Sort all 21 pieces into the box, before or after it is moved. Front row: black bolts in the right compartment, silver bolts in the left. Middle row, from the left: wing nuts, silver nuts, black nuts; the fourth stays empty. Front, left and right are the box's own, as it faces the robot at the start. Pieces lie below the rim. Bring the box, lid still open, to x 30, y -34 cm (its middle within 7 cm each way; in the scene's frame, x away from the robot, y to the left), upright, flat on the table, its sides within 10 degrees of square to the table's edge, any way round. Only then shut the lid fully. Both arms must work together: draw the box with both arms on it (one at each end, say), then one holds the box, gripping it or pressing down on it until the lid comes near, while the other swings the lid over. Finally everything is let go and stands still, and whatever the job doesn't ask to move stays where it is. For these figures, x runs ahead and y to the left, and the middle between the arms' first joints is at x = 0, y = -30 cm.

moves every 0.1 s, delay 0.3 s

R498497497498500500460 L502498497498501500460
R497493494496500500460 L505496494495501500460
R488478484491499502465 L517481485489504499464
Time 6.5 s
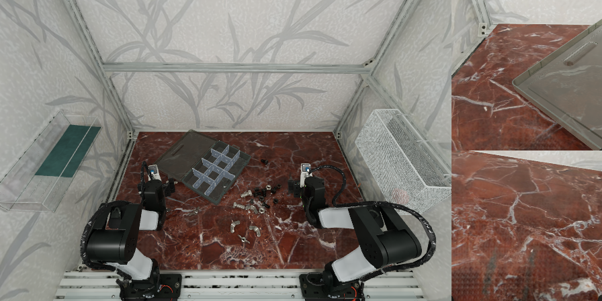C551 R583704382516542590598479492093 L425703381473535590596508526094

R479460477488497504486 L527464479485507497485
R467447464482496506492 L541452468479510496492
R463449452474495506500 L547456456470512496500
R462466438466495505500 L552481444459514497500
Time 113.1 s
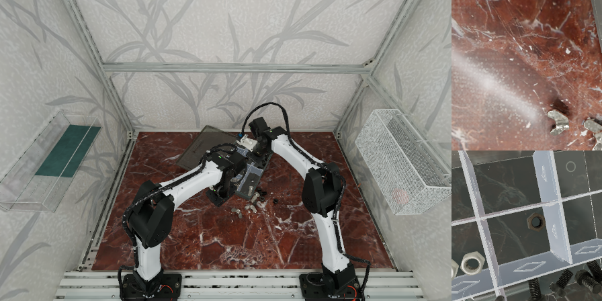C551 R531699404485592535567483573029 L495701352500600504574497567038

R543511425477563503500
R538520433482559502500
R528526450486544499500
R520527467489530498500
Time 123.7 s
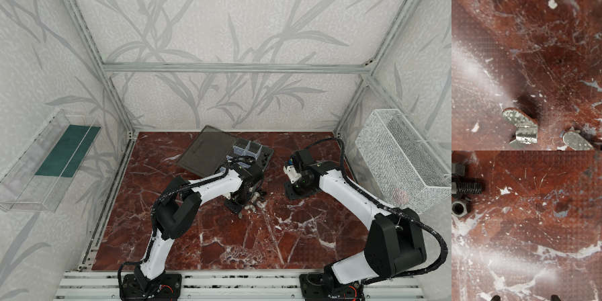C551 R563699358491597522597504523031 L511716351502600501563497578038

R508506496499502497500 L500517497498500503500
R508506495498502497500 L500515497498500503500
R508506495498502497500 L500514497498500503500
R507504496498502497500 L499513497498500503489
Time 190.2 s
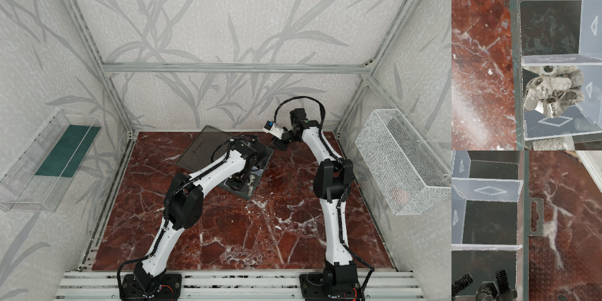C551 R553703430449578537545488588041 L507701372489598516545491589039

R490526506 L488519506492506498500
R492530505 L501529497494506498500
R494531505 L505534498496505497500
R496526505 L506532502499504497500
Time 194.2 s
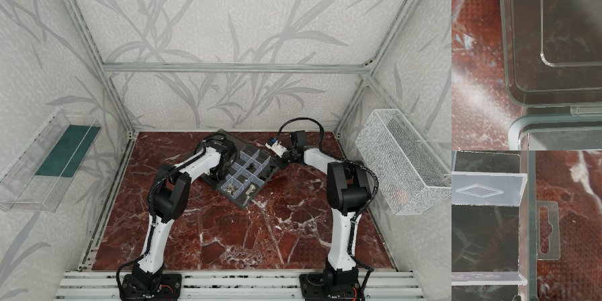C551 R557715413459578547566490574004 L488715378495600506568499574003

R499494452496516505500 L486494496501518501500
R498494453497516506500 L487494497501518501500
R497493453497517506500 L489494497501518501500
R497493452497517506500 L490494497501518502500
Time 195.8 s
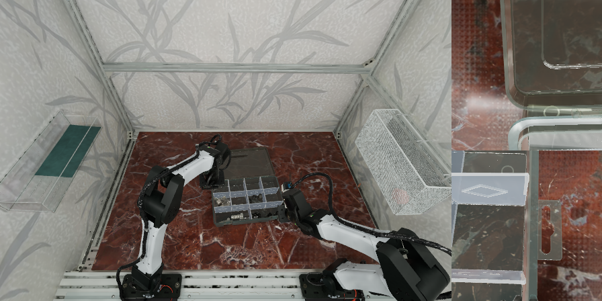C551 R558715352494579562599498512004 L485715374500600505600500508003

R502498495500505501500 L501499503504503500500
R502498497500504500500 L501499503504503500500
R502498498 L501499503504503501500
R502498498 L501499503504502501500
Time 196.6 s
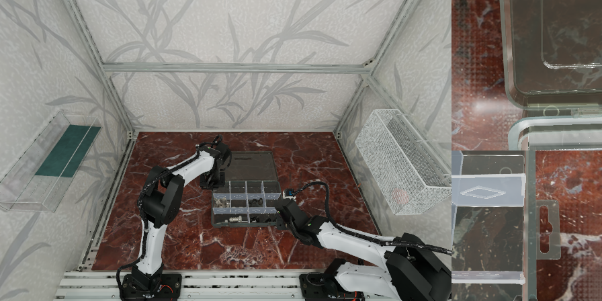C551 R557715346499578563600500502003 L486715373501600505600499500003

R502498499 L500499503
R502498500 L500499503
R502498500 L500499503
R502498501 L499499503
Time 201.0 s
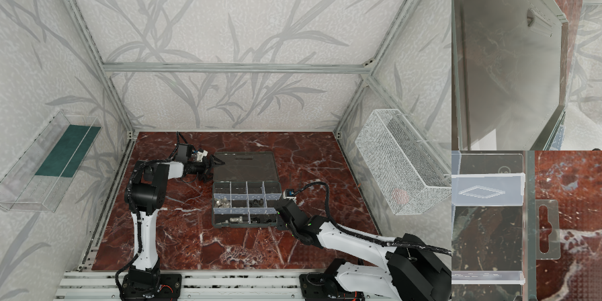C551 R558715345501579562600499501003 L494712398588543522540410516084

L507452564511507487500
R498500499 L506430553512509487500
R496501498499498502500 L501413540513509489500
R496501497498497502500 L500396511513508492500
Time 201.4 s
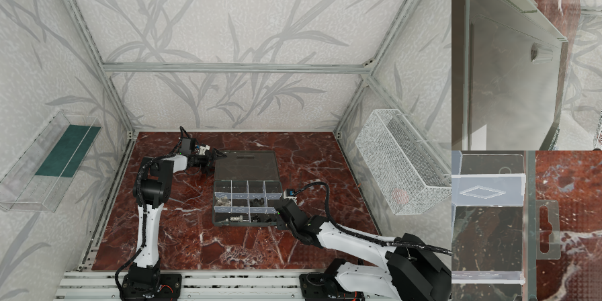C551 R559715346502578563600498499003 L497713410589541520537409521085

R496501497498497502500 L502390490513508495500
R496501497498497502500 L503406465508507498500
R496501498499498501500 L504407452507507499500
R496501498 L505409441509506499500
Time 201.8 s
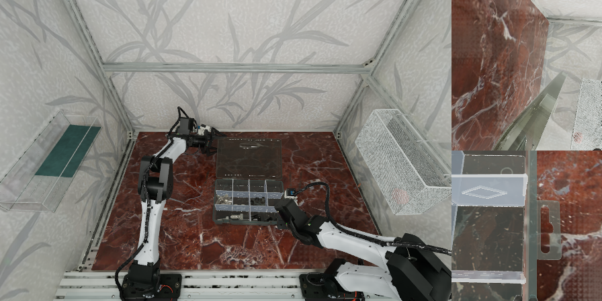C551 R559714346503577563600498498003 L496694424592534520531406515085

R497501498 L507417434510506499500
R497501498 L509433429510505500500
R497501498 L511445428511504500500
R498500498 L511465426509502503500
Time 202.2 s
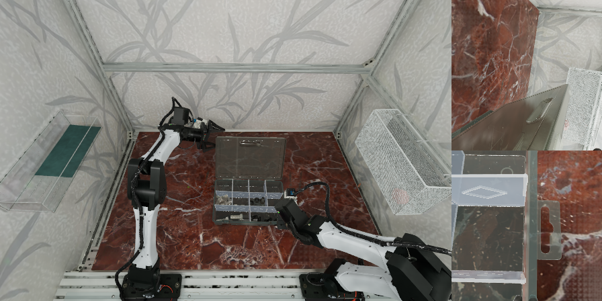C551 R559715346502578563600498499003 L494674412591536519533407517085

R498500498 L510478427507499505500
R498500499 L508489437507498506500
L506497446507497506500
L505503470505497504500
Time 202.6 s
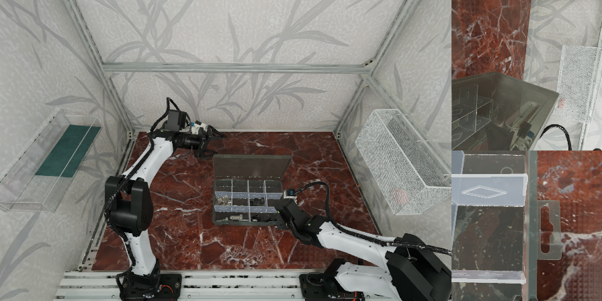C551 R558715346501578563600498500003 L496661388590539518537408514085

L504509488503498503500
L503504502504498501500
L503500505505499500500
L503496505506500499500
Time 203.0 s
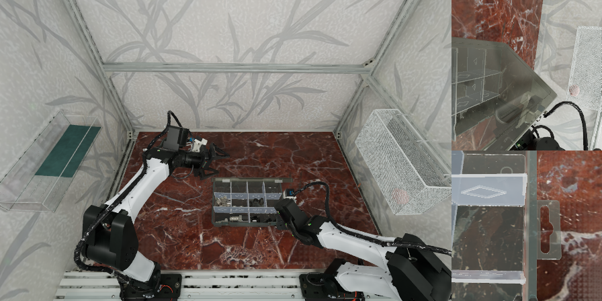C551 R558715346501578562600499501003 L497662369587546519544411516085

L504493505507501499500
L504493504507501498500
L504493504507501498500
L503493504507501498500
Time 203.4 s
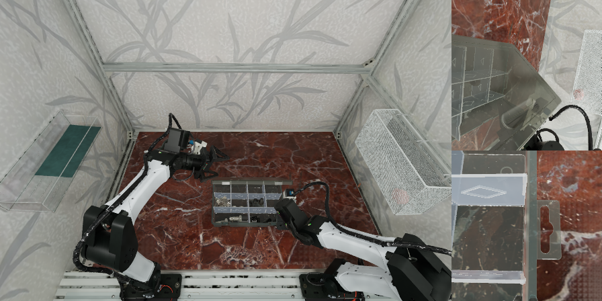C551 R558715346501578562600499501003 L497665369585548520545413518085

L502493503506501499500
L501493502504501499500
L501496500
L500496500
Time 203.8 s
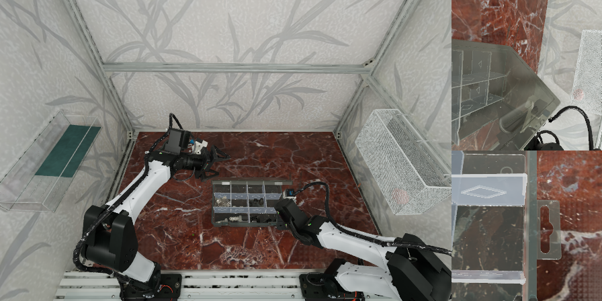C551 R558715346500578562600499501003 L498664370586547521544412515085

L500497500
L500497499
L500497499
L500497499
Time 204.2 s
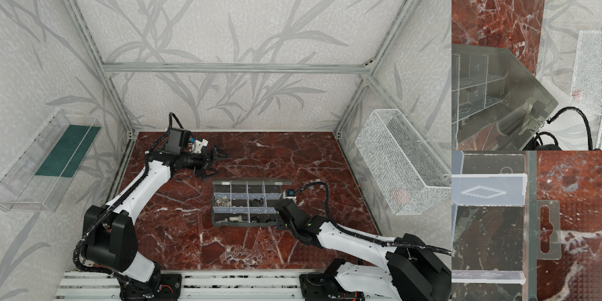C551 R558715346500578562600499501003 L498664371586546522544411514085

L500498499
hold
hold
hold
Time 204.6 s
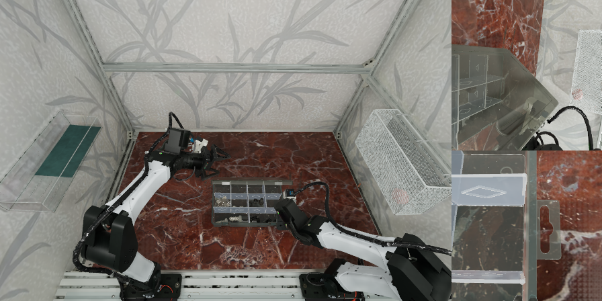C551 R558715346500578562600499501003 L498663370586546522544411513085

R501500500500500500523
R501500500500500500523
R502501500500500500515
R505505497
R506506496497501498500
R506506496497501498500
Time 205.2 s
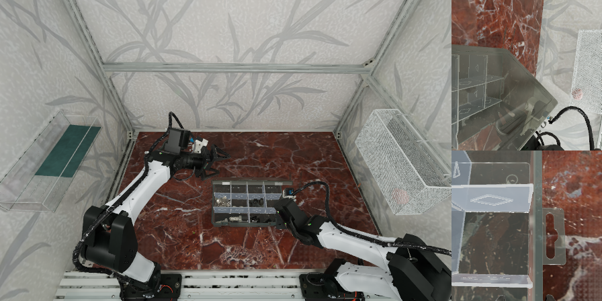C551 R557713347499577564600501501025 L498663370586546522544411512085

R506506495497501498500
R506506495497501498500
R506499490497501498500
R507492486
R505475478499501500500
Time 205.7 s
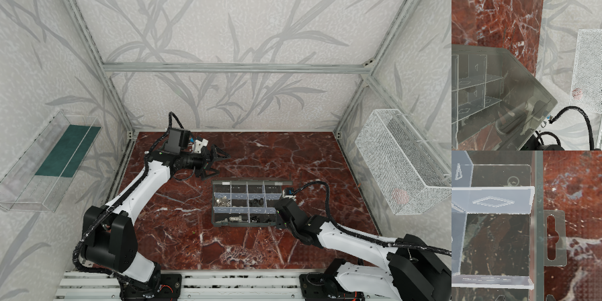C551 R557713347499577564600500501025 L498663370586546522544411512085

R501462471501501501500
R513469471500501499500 L499495496502499500500
R530484474498502496500 L499492492503499500500
R550499482496503494524 L499503480502497502500
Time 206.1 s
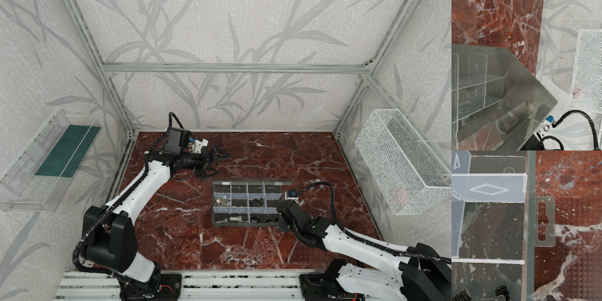C551 R557709342498578563600501503025 L498663370586546522544411513085

R558504488495502493524 L500519470500495505500
R553509490495499494513 L499542463496493507500
R539510490494495494500 L498553465496491507500
R518511491494493495500 L497562471496489507500
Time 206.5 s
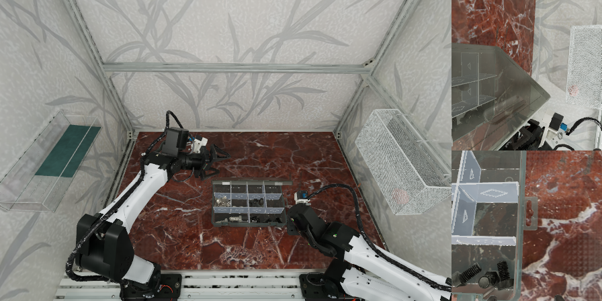C551 R565699337497575566600504500042 L498660366587544523544410508085

R505512492494492497500 L497567477497488506500
R496511496495493498500 L498567488497488507500
R495510499497495499500 L497566496497489507500
R497509500497497499500 L498548505498490505500
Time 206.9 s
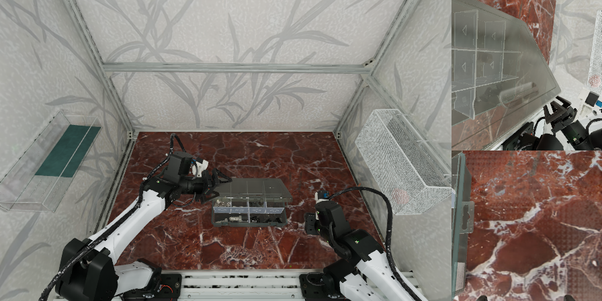C551 R579699336502575566600501495048 L498674350583551523549414513085

R497508500 L497534509500492503500
R498507501 L498525509500492503500
R498506501 L498523507500493503500
R498506501 L498528504499494503500
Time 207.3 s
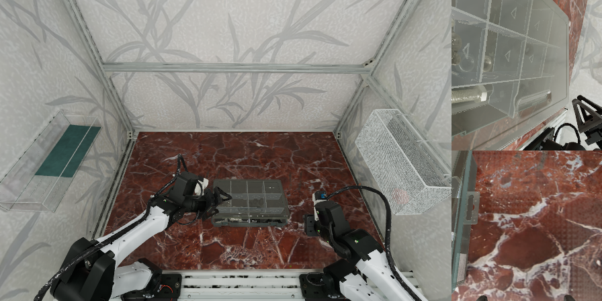C551 R578700335500577564600500500048 L498691344578557525553418519085

R498505501 L497533503498495503500
R498505501 L496529503498496503500
R499503501 L496522503498496502500
L497508503499496501500
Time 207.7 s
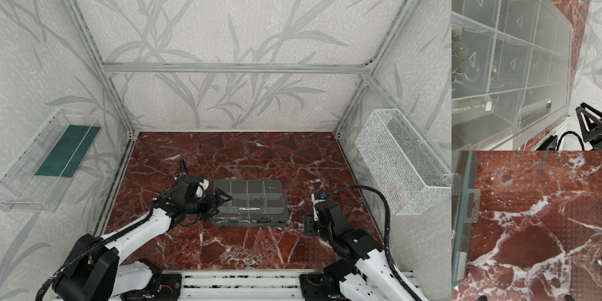C551 R578700335500578563600499501048 L498694345577557529553418519085

L496502503499497501500
L494489502499497501500
L492477502500497501500
L483472502
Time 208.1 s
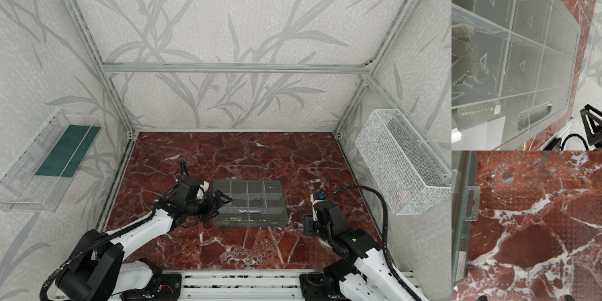C551 R577701336499578563600500501048 L498697345577557529554418520085

L474478501
L465501496496499504500
L464518490493500505500
L474523492494501504500
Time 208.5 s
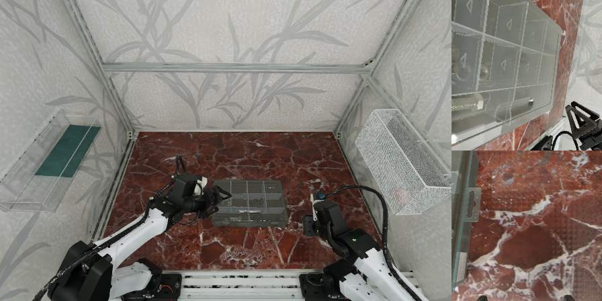C551 R577701336499578563600500502049 L496687346578554532552416518085

L484522495495501503500
L493521495495502502500
L495519496495501502500
L496519496495500503500
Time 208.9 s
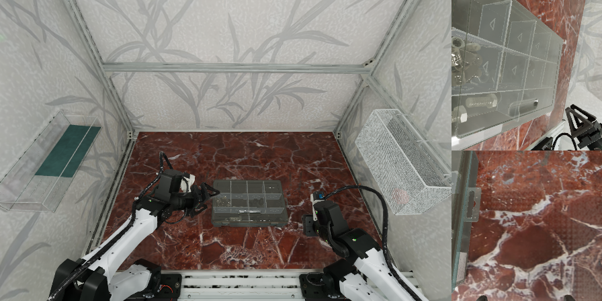C551 R577701336499578563600500501049 L487686347576556533552417520085

L496519497495500503500
L496519497495500503500
L496518497495499502500
L496516497496499502500
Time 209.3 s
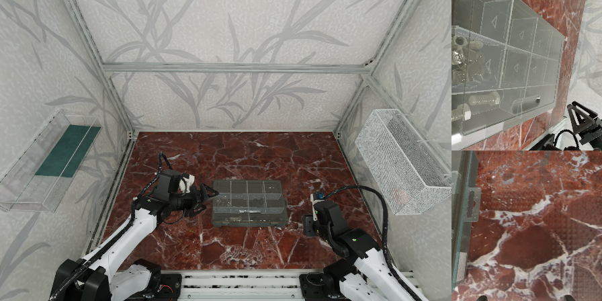C551 R577701336499578563600500501049 L486686346577556532553417519085

L497510498
L499504501
hold
hold
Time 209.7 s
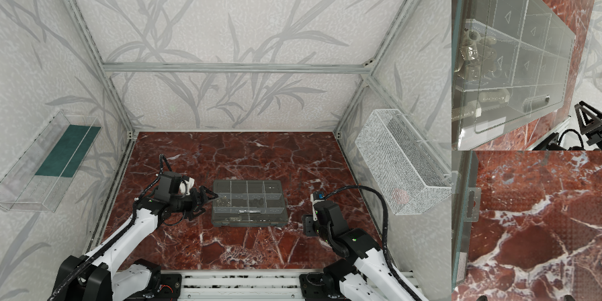C551 R577701336499578563600500501049 L485690345576558530554419522085

hold
hold
hold
L500499502
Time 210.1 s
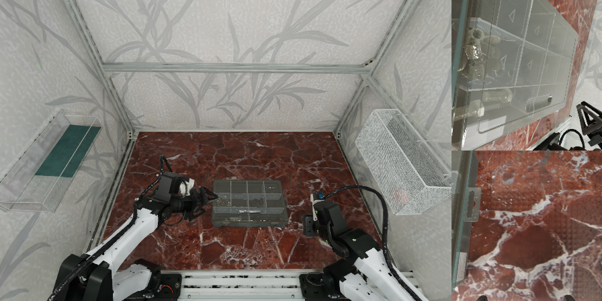C551 R577701336499578563600500501049 L485691345575559529554419523085

L500499502
hold
hold
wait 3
L504499501
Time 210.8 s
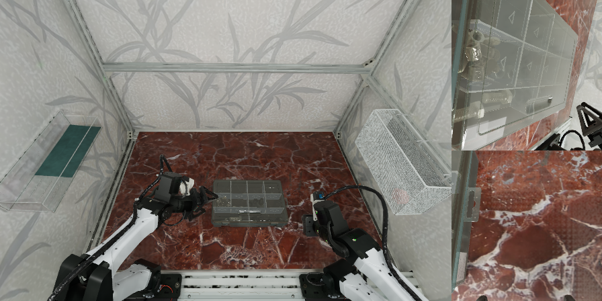C551 R577701336499578563600500501049 L485691345575559530554419522085

L507499502
L522492506502500499500
L535485510503500498500
L538495508502500498500
L533504509501499498500
L520512508501497498500
L512516506501497498500
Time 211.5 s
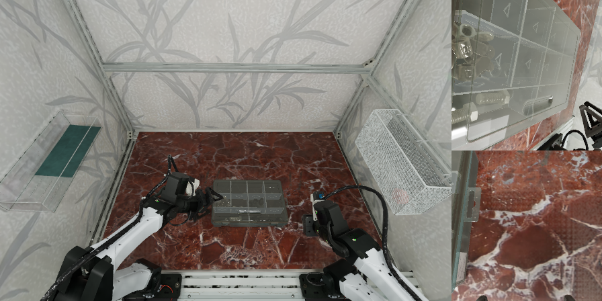C551 R577701336499578563600500501049 L491692345575560528556420521085

L505515504501497498500
L504512504
L504507503
L504506502
